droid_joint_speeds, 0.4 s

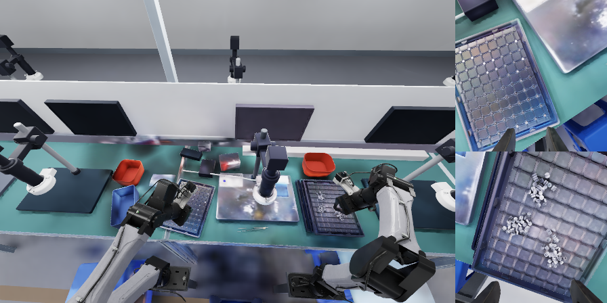R joints -30 88 79 -74 -10 -51, 267 -419 166, 19 10 -98, 36 -93 -3, 63. L joints -18 55 55 -60 8 13, 218 208 185, 42 -28 -86, -54 -84 1, 29. Camera -44 27 890, 62 4 -78, 5 -100 -1

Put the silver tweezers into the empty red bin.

[-0.07, 0.23, -0.10, 0.19, 0.09, -0.36, 0.32, -0.79, 0.20, -0.69, 1.11, 0.13, 0.04, 0.69]
